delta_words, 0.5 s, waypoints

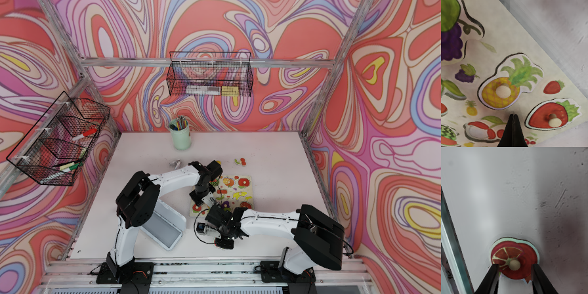R 4 868 242, -24 97 4, 16 0 99, 35. L -75 871 412, 1 100 1, -75 1 -66, 0. Camera 895, 0 76 65, 100 0 0

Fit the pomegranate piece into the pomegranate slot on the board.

R down 7 near 1 tipright 1 close 15 L left 1 down 4 near 2 tipnear 1
